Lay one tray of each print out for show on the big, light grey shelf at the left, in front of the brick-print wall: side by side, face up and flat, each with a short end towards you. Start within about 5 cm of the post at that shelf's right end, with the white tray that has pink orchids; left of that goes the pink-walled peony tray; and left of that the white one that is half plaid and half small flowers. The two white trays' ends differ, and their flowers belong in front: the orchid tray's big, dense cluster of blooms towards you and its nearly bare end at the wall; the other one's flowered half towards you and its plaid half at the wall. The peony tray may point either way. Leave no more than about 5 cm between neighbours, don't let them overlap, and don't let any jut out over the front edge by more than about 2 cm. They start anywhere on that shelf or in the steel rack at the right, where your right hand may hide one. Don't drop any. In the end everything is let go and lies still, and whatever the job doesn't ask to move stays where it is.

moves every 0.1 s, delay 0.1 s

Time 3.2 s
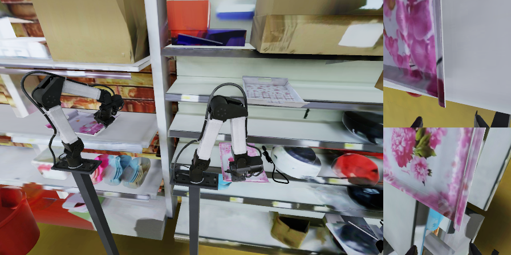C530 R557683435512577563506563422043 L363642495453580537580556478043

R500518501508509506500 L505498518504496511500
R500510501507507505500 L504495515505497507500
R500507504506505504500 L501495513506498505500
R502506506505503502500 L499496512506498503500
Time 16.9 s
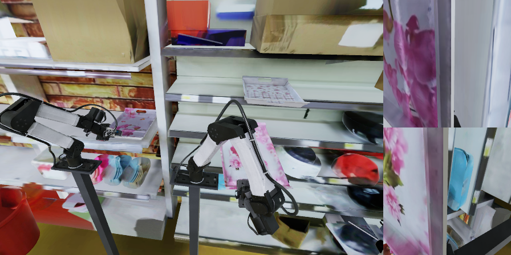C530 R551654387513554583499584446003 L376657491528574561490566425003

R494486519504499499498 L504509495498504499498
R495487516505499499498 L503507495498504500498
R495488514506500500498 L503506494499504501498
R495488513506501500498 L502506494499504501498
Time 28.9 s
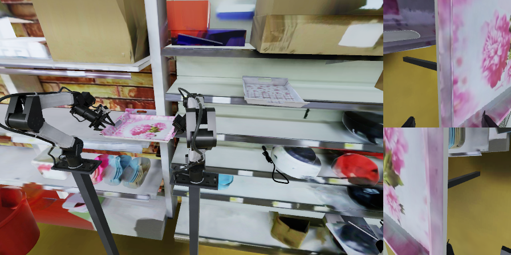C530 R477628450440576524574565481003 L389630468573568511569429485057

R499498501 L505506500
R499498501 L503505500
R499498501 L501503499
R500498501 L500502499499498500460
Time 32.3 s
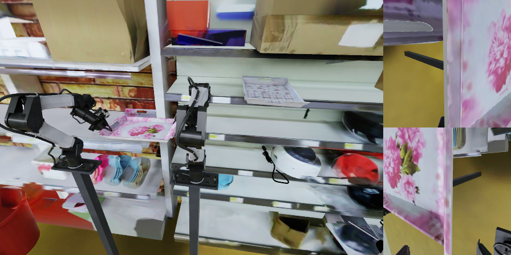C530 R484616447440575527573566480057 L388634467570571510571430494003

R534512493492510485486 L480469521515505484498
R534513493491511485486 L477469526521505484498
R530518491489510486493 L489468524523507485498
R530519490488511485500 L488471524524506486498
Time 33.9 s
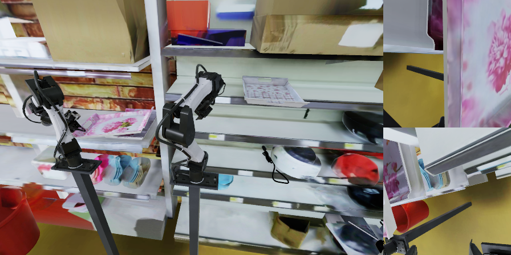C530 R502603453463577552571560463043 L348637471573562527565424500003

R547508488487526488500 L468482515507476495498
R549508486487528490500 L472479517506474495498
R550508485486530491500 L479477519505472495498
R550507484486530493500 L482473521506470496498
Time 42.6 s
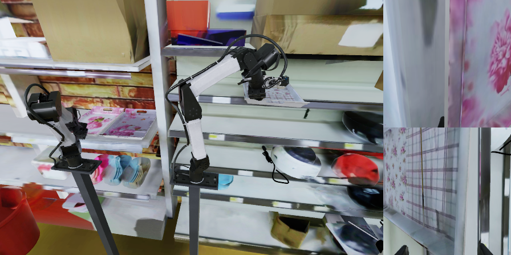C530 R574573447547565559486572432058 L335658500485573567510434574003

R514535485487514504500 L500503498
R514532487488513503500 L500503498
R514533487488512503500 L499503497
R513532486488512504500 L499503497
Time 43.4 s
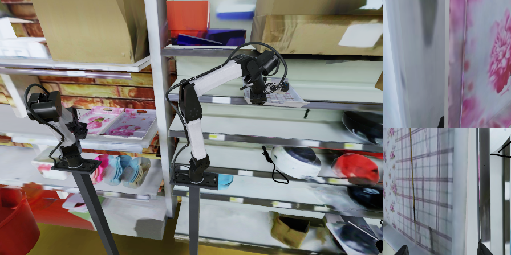C530 R578580451548566558484571432058 L335658500485573567510434574003

R512530486488511504500 L499503497
R512529485488511504500 L499503497
R511529483488512504500 L499503497
R511529482488512504500 L500503497
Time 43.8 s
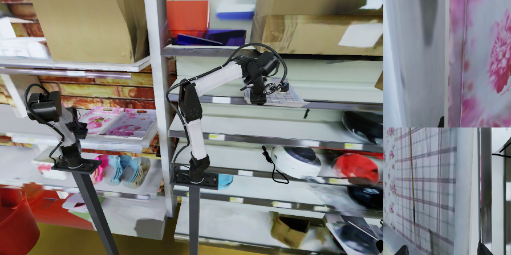C530 R579580452548566558485571432058 L335658500485573567510434574003

R511528481488511504500 L500503498
R510527481488511504500 L500503498
R510527481489511504500 L499503497
R510527481489511504500 L499503497
R510527481488511504500 L500503498
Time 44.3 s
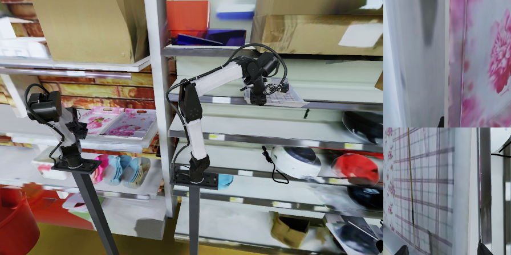C530 R579581452548566557484571431058 L335658500485573567510434574003

R510526481488511504500 L500503498
R511525481488511503500 L500503497
R510525481489511503500 L499503497
R510525481489511504500 L499503498
R510526481489511504500 L500503497
R510526481488511504500 L500503497
R510526481488511504500 L499503497
R510526481488511504500 L499503497
R510525481488511504500 L500503497
R510525481488511504500 L500503498
R510525481488511503500 L500503498
R510525481489511504500 L499503498
R510526481489511504500 L499503498
R510525481488511504500 L499503498
R510526481488511504500 L499503497
R510525481488511503500 L499503497
R510525481488511504500 L500503498
R510528480488511505500 L500503497
R510531480488512505500 L500503497
R510533480488512506500 L500503498
R510534480487512506500 L500503497
R510532479487512506500 L499503497
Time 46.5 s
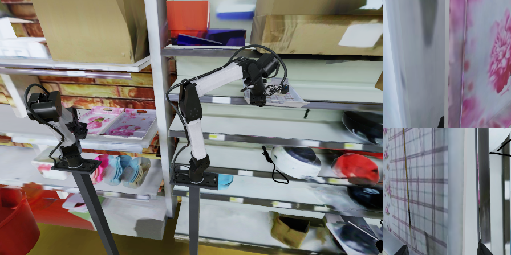C530 R579582452548567557483571431059 L335658500485573567510434574003

R510530479487512505460 L499503497
R510530480488511505460 L499503498
R510530480488511505463 L500503498
R510529480488511505480 L500503498
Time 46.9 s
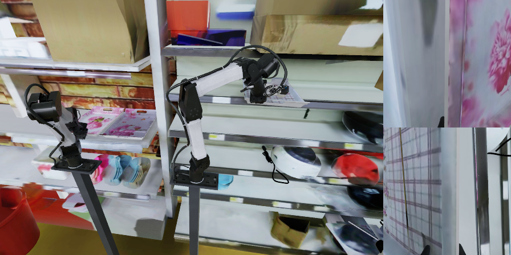C530 R579583452548568556482570431012 L335658500485573567510434574003

R510526481488511504500 L499503498
R509524483490511504500 L499503497
R509524482490511504500 L499503497
R509524482490511504500 L500503497
R509524482490511504498 L500503497
R509524482490511504498 L500503497
R509524482490511504498 L500503497
R509523482490511504498 L500503498
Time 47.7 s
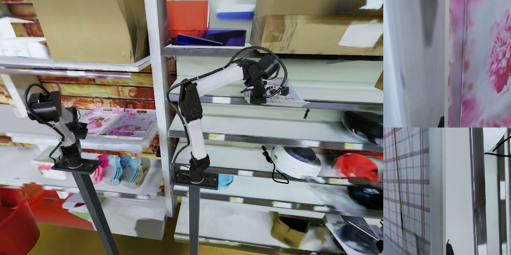C530 R579584452548569555481569430003 L335658500485573567510434574003

R508522483490510504498 L500503498
R508521483490510504498 L499503497
R508521483490509504498 L499503498
R508520483490509503498 L499503498
R508520483490509503498 L500503497
R508520484490509504498 L500503497
R508520484490509504498 L499503498
R508520483490509503498 L499503497
R508520483490509503498 L499503497
R508520483490509504498 L500503498
R508520483490509504498 L500503498
R508520484490509503498 L500503497
R508520484490509503498 L499503497
R508520484490509504498 L499503498
R508520483489509504498 L500503498
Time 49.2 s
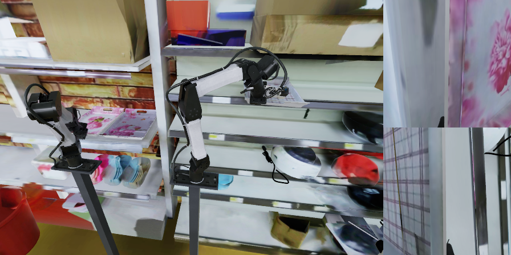C530 R579585452548568555481569431003 L335658500485573567510434574003

R509520483489509503498 L500503498
R509520483490509503498 L499503497
R508520483489509504498 L499503497
R508520483489509504498 L500503497
R509520483490509503498 L500503497
R509520483490509503498 L500503497
R508514486491508502498 L498499501499500501522
R507508489493506500498 L496495504501500502522
R506502490495505499498 L494490507502501503532
R505496493496504497498 L492486510504501506519
R504484495499503495498 L494484504502501506510
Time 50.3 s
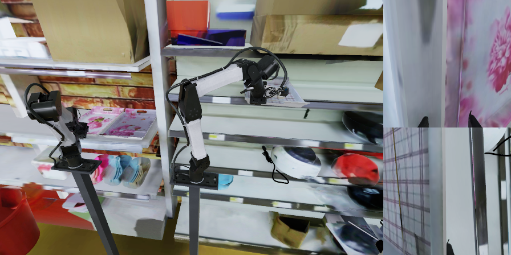C530 R579585452548568555481569431003 L336658501487572568509433574037

R502471495501501493498 L495483498501501506500
R499458488503500492498 L495476495502501506500
R496448483506499491498 L495470496504501506500
R496443481508498488498 L493465499506501507500
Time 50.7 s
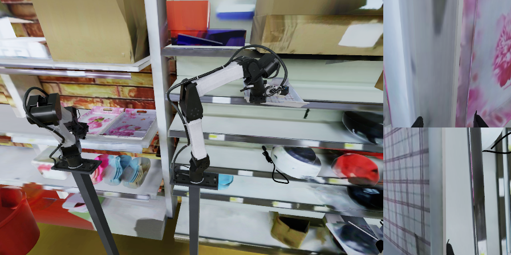C530 R578582450546570554478568430003 L337657497488576564508436577042

R497446474509498486498 L493462501508501508500
R495452469508497486498 L493461501508502508500
R493458465507497487498 L494462500507502508500
R494463478506496487498 L493466504507503507500
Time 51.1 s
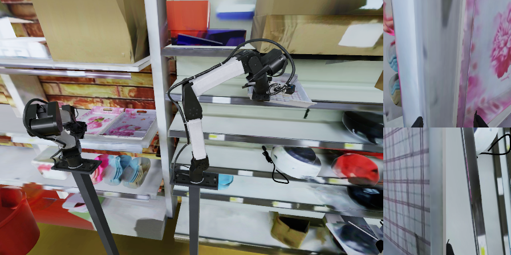C530 R578576438548568555473571435003 L338653492487576564508437577042

R496468479505496485498 L495468506506504507515
R496473476506496486498 L497471506505506507515
R495478468505498487498 L499470505505507507507
R495479478504497488498 L498472507506507507500
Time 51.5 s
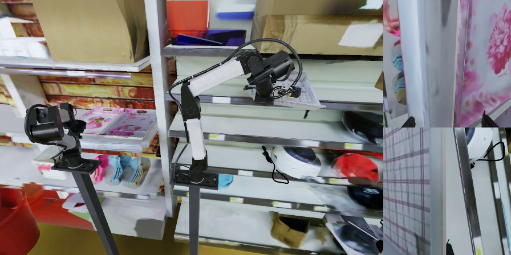C530 R578574427553565555472574439003 L338650490487577563509438578057

R495484481504496488498 L499472508506508507500
R496489479506496489498 L500474508505509507500
R497494472506498489498 L501473508505509507500
R498492481505497490498 L500474509506508507500
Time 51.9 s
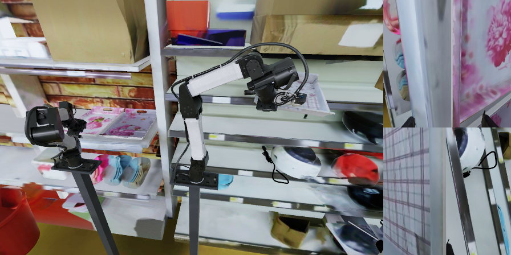C530 R578575415558563553470576442003 L339648488489578562514439578057

R499493483505497490498 L501474509506509507500
R499494481507497489498 L503475508505510506500
R500497474508499489498 L504474508505510506500
R501494483507498489498 L502475509506509506500
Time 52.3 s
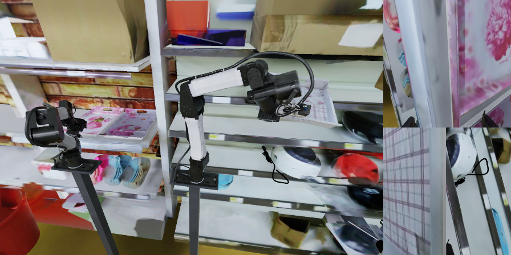C530 R578579404561561550468577445003 L341647487491579561518441579057

R501495484507497489498 L502475509506510506500
R501496482508497487498 L503475508506510506500
R502497476510499486498 L504475509506511506500
R503494484508498487498 L503476509506509506500
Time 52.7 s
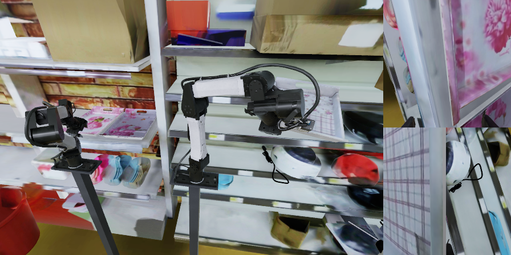C530 R577585394564559549465579450003 L342645487494580560523442578057

R504494484508498487498 L503476509506510506500
R504495482508498485498 L504476508506510506500
R504499475509500485498 L505476508506511506500
R504495482508499486498 L503477509506510506500
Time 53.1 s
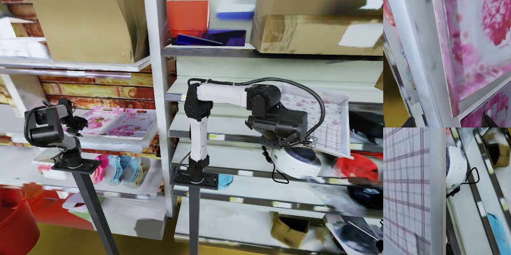C530 R577592384566557549463582456003 L344644486497580559527444578057

R505496483507499485498 L503476509506510506500
R505497481506498484498 L504476509506511506500
R504501476507499484498 L505476508506512506500
R505497481506499484498 L504477509506510505500
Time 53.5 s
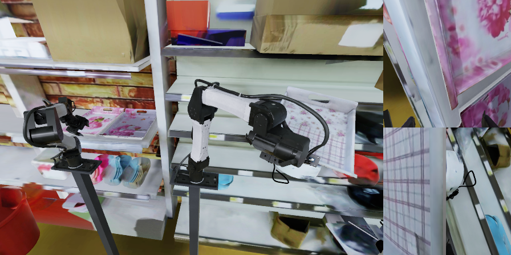C530 R577599376568554550462584460003 L345643485500581559533444576057

R503500483503498485498 L505477508506510505500
R503501483499496484498 L506477508506511505500
R503507478498496483498 L506477507506512505500
R503502484499497485498 L504478508506511505500
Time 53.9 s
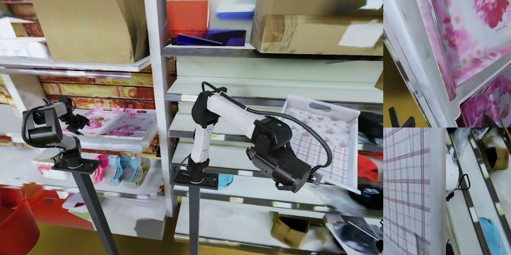C530 R576607368568553551464584460003 L347642484503582558538445575057

R502507487495493486498 L506477507506513505500
R501511489491490486498 L508477506505514505500
R500513489490489486498 L508477507506514505500
R495519498489486489498 L509476507506516505500
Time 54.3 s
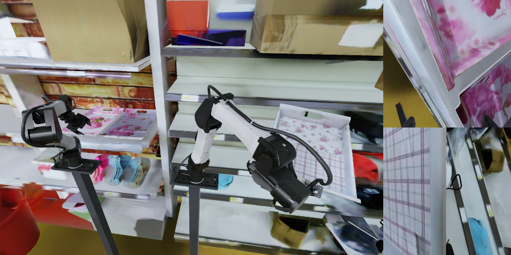C530 R575615363566554553470583453003 L349640483508582556544447572057

R493521508488483490498 L511476505505517505500
R496512509491486490498 L509477507506515505500
R496510518495486492498 L508477508507514505500
R496508528499486494498 L508478506507514504500
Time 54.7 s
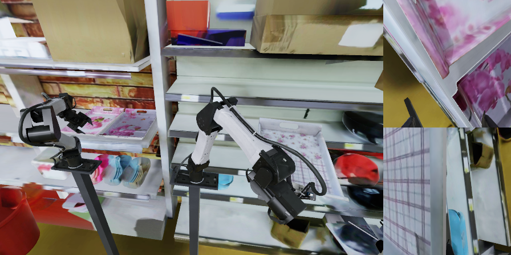C530 R570625363557560556480577439003 L352638482513584553552448568057

R494510536500485495498 L510477505506515504500
R494507541500483495498 L510477505507516504500
R494502541500483494498 L510477506507516504500
R495497537499485493498 L509478506507515504500
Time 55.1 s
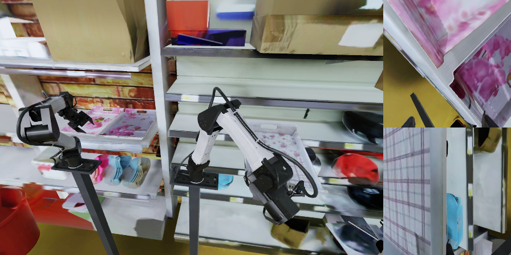C530 R566633373544561565487577437003 L355636480518584551559449563057

R498492529500489493498 L507479507507513503500
R499490525501491493498 L506479507508511503500
R500490523501492493498 L505480507508511503500
R500490523502493493498 L505480507508510503500
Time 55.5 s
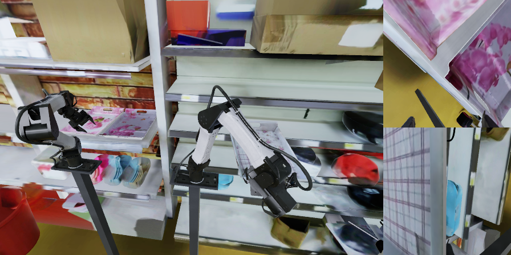C530 R564636381535562570495576435003 L357635479522585548564450558057

R500489520502494493498 L504481507508509503500
R501489517502495493498 L504482507507508503500
R502489515502496494498 L503482507507508503500
R502489515502496494498 L503482507507508503500
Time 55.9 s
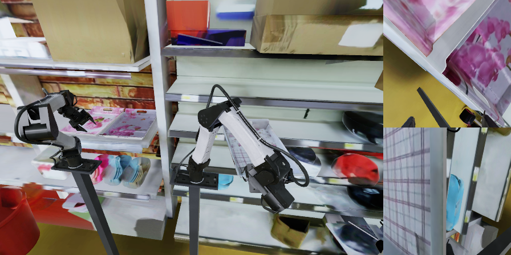C530 R562637386530562573501576435003 L358634479524585547567450555057

R502489514503497494498 L503482507508507502500
R501489514503497494498 L503482507508507502500
R502489513503498495498 L502482507508507502500
R503488511502499495498 L501483508508506503500
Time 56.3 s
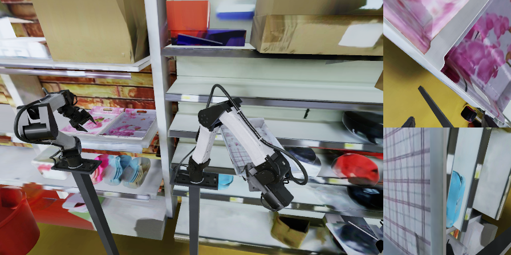C530 R562638388526561574503576436003 L359634478526585547568450554057

R504487508502500495498 L501483508508505503500
R504487507502500495498 L500483508507505503500
R504487506503501495498 L500483508507505503500
R504487506503501495498 L500484509508504503500
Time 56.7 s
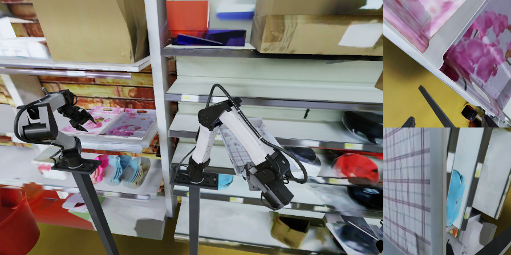C530 R562638389525562574504576435003 L359633478526585546568450553057

R504487506503501495498 L500484508508504503500
R504487506503501495498 L500485508507504502500
R504487506503501495498 L500485508507504502500
R504488506503501495498 L500484508507504503500
R504490505503501496498 L500484508508504503500
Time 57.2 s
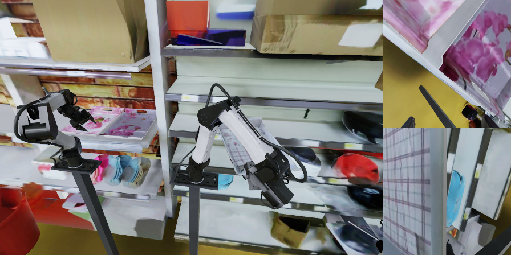C530 R562637389526562574506576435003 L359633478526585546569450553057

R504493504503501497498 L500484508508504503500
R502495503 L499484508507504503500
R502496503 L499485508507504503500
R502496502 L499484508508504503500
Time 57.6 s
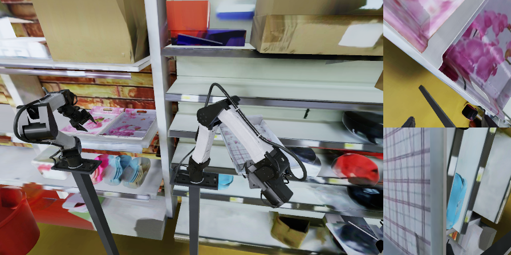C530 R562636390528560575508576436003 L359633478527585546569450552057

R502497502 L499484508508504503500
R502497502 L499484508508504503500
R502497502 L500484508507504503500
R502497502 L500484508508504503500
R502497502 L500487507506503502500
R501497502 L500489506506503502500
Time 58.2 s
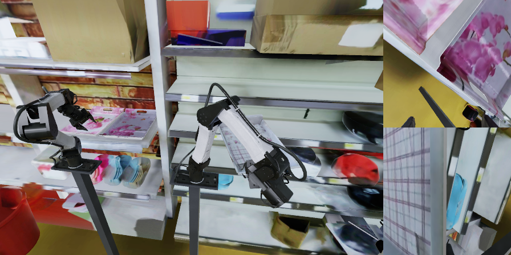C530 R562635390528560575508577436003 L359632479526584547569449551057

R501498501 L500489506506503502500
L500489506506503502500
L500490506505503502500
L500490505505503502500
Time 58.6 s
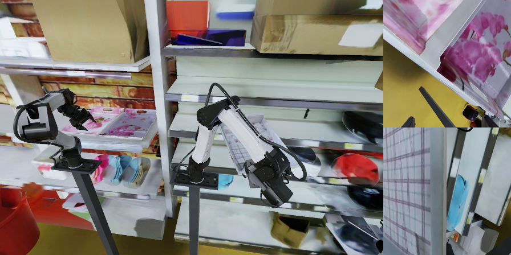C530 R563635390529559576508577437003 L359632479526584547570449551057

L500491505505502501500
L500491505504502501500
L500492505504502501500
R496503514500493500498 L503490503504505501500
R491506528500487500498 L506488501504509501500
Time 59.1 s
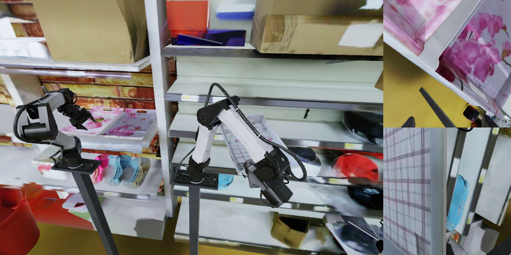C530 R563635391528559576508577437003 L359632479526584548570449550057

R489507532501485500498 L507487501504510501500
R486507534500483499498 L509487500503511500500
R484507535500481499498 L511488499503512500500
R485506530500484499498 L509490499503511500500
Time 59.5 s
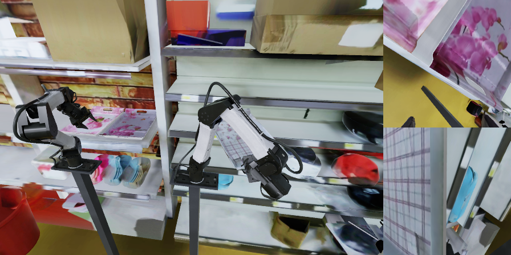C530 R560636401516556581518579441003 L361629478530583546574449544057

R484506530500482499498 L510489499503511500500
R482506532500481499498 L510488499503512500500
R484505526500484499498 L509489500503510500500
R482504527500482499498 L509489500503510500500
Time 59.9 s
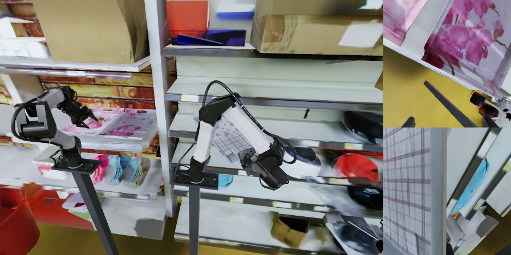C530 R557638413500555584531580448003 L363628477535583543577449537057

R480504530500480498498 L510489498503511499500
R483504523499484499498 L508490499503509499500
R481503524499483499498 L509490499503510499500
R480503526499481499498 L510489499503512499500
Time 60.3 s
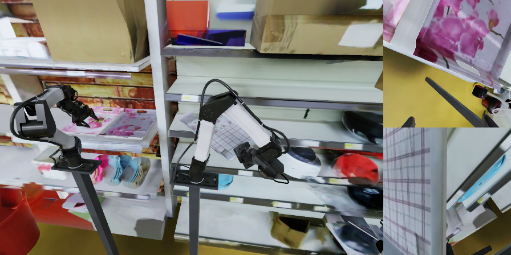C530 R552638422486554583543579456003 L365626475539583540580448531057

R475503530499477499498 L511488498503513499500
R473503530499475499498 L512487498504513499500
R472502526498475498498 L512487498504513498500
R470502523498475499498 L511487498504513498500
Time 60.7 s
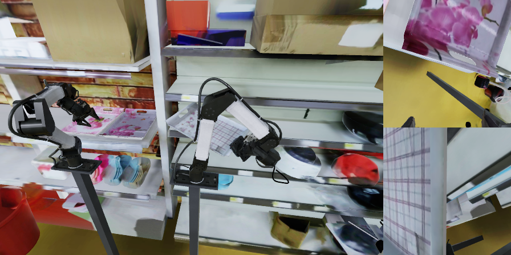C530 R547638433467554578555578469003 L367624474544583535582447522057

R466502521497475499498 L511488498503513498500
R462503519496475499498 L512488497504513497500
R459501516494479500498 L511488498504512497500
R458500513493484501498 L511488498504511497500
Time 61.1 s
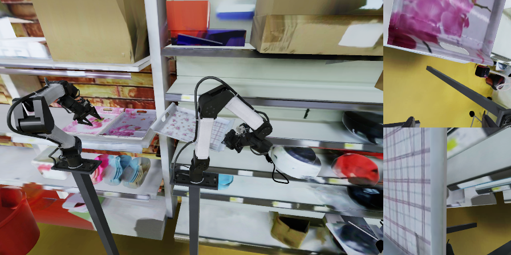C530 R537636443449555566564576487003 L370622472549582530583445514057

R459499512492487502498 L510488499504511497500
R472501507492493503498 L508490499504508498500
R473501507492497504498 L508491499504508498500
R469500510491499505498 L508491498503508498500
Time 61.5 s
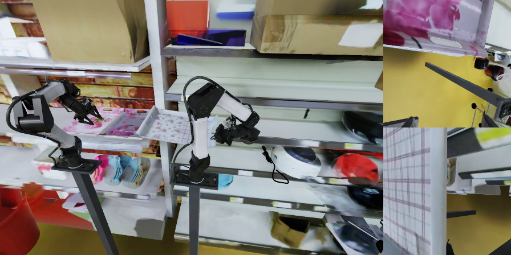C530 R525634448439557555567574496003 L372620471553581526582444507057

R463497513491498505498 L509490498502509497500
R473498510492501505498 L507491499503507497500
R474498511493503505498 L507491499503507497500
R470498513494503505498 L508490498503508497500
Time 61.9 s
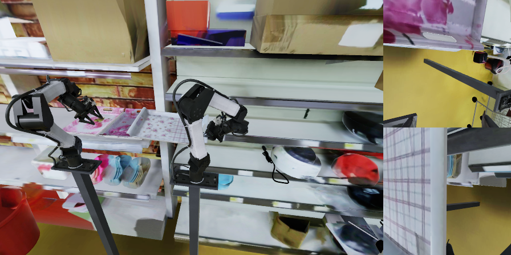C530 R514633451435560547567575496003 L373619470556580522582442502057

R467496513495503505498 L508490498503508497500
R465495513495504505498 L509489498503509497500
R464495515496505504498 L510489497502509496500
R473495512496506506498 L508490499503507497500
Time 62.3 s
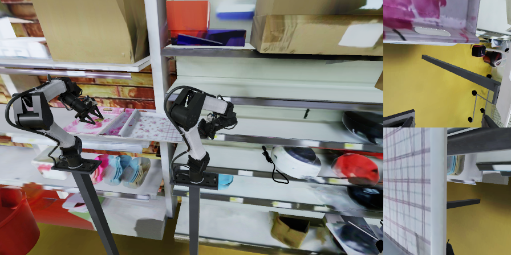C530 R503633454435563543569572498003 L375618468559579518580441498057

R472494510496507507498 L508491498503507496500
R469495514498505505498 L509490496502508496500
R476494511498505504498 L507491498502507497500
R477496508497506504498 L507490498502507497500
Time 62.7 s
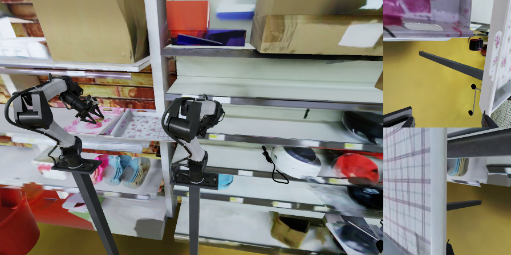C530 R492632456435563542569572500003 L376617467562578514579439493057

R480498510499506502498 L507490496501506497500
R480498511501505500498 L508490495501506496500
R483498510501505500498 L508491495501506497500
R488498511501506499498 L508492496501505497500
